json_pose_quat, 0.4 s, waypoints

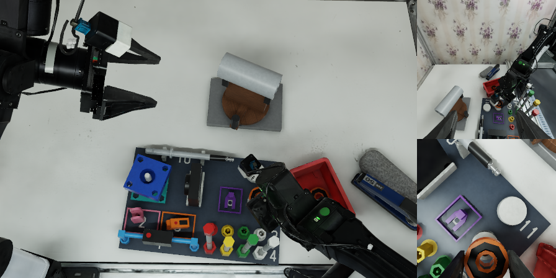R 182 -141 64, 37 30 -88, 64 -77 1, 46. L 267 59 436, -2 -96 -28, -100 1 3, 64. Camera -23 -23 990, 34 0 -94, 1 -100 1
{"right": {"position": [0.182, -0.141, 0.064], "rotation": [0.077, -0.911, -0.331, -0.234], "gripper": 0.046}, "left": {"position": [0.267, 0.059, 0.436], "rotation": [0.436, 0.570, -0.562, 0.411], "gripper": 0.064}}

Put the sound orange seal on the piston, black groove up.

{"right": {"position": [0.181, -0.140, 0.058], "rotation": [0.084, -0.907, -0.327, -0.250], "gripper": 0.000}, "left": {"gripper": 0.065}}
